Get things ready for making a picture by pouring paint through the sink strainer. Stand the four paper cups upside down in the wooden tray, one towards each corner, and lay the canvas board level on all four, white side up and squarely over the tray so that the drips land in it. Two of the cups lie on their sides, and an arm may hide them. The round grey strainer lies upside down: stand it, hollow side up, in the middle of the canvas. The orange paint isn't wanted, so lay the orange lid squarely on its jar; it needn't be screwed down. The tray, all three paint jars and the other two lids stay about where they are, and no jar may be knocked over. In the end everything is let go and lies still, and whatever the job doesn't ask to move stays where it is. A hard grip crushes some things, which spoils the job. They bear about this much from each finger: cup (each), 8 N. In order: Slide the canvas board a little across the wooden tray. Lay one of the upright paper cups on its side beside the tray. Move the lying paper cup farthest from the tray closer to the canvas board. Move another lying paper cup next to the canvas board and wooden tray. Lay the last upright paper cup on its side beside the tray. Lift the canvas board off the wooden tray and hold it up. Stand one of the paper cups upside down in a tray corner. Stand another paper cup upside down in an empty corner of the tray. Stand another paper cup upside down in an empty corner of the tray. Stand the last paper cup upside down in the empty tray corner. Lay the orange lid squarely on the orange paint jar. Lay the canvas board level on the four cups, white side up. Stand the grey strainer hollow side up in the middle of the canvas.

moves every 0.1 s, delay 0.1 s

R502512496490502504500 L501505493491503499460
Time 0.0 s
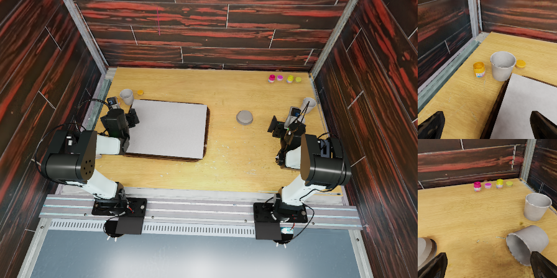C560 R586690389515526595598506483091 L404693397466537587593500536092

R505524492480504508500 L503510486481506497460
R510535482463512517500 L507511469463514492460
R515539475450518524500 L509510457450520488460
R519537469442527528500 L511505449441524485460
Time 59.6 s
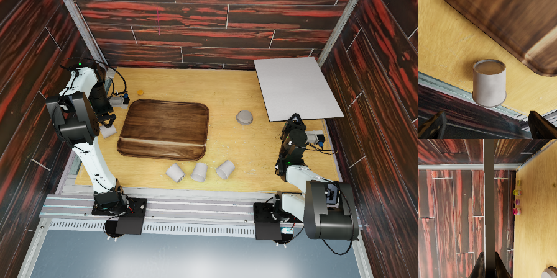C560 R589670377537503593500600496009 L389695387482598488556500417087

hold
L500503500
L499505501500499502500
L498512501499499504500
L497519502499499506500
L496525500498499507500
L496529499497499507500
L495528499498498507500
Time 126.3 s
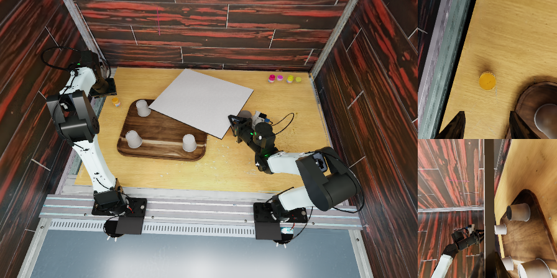C560 R522676380442513580510599491009 L388692421490591539597501524047

R430499491499467498492 L502503492
R435504490499469498492 L502503492
R451511491500476499492 L501501494
R464517493502482500492 L501497496
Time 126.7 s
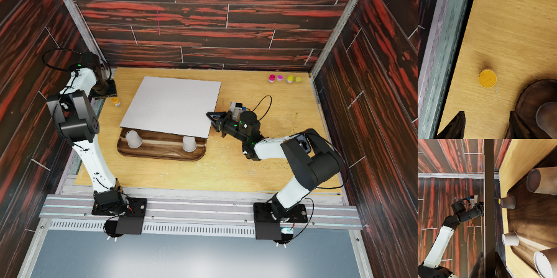C560 R502673381422511561510599495009 L388694420490592538597501524047

R482515495502490499492 L500495498
R492507498502496499492 L500494499
R496496499503498500492 L500495500
R497493500503498501492 L500497500
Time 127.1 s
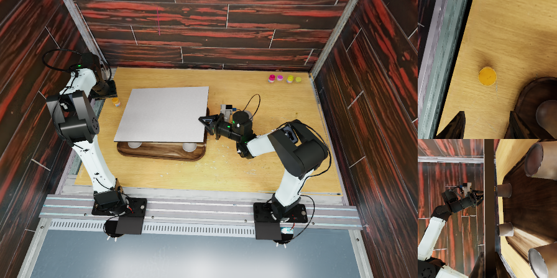C560 R494680380415513550512599495009 L389694419490592537597501524047

R497494499503498501492
R497496499
R497497499
R497498499
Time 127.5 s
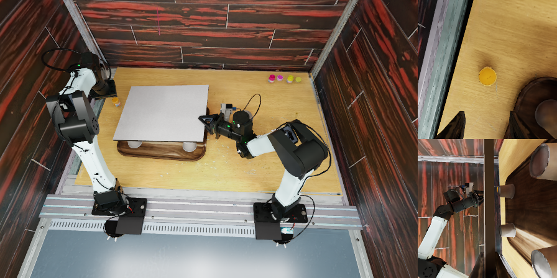C560 R494679380414511550511599497009 L389693419490592538597501524047

R497499499
R498500499
R499502499
R500503499
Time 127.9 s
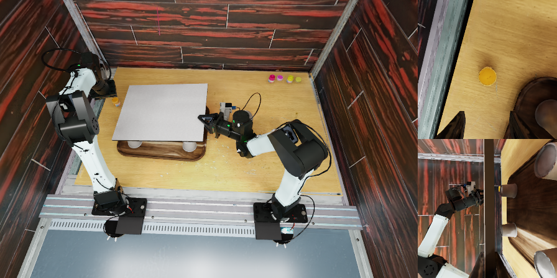C560 R493678380414510549511599499009 L389693419490592538597501524047

R500503500
R500503500
R500503500
R500503500
R500502500
R500502500
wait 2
R500504501 L495491498504499501540
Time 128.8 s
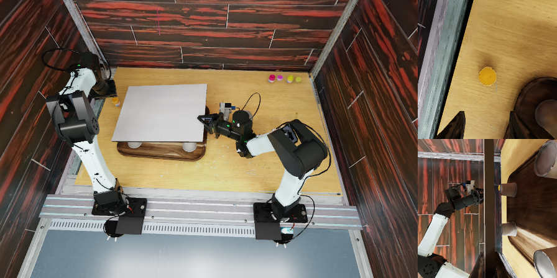C560 R493678380413510549511599499009 L389693419490592538597501524047

R499507501500501500492 L491482497508498502540
R497515501501501500492 L482469488514495504522
R496520501503501500492 L474458484520493506500
R497520501504501501492 L472454484522492507500
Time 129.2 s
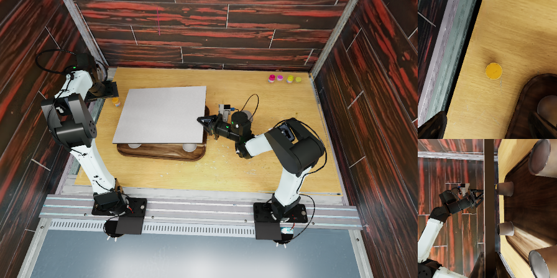C560 R492682380413512548512599497009 L386689414487590542596501528087

R500517501504502501492 L473454490522492508500
R502512501504502502492 L481483491512494504500
R503509500504502502492 L488514486500495500500
R504513499503502502492 L493524490496497498500
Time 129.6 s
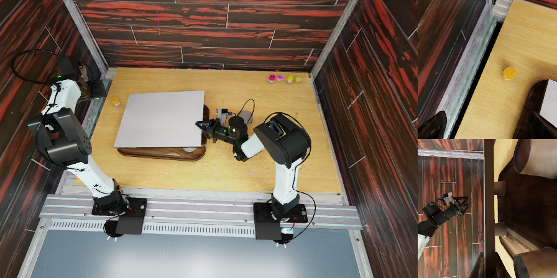C560 R491689380413512548512599498009 L378677407479581555594500535087

R504516498502502501492 L496519496496498498500
R505520497 L498510502
R506523497 L499508504
R506526496 L499508504
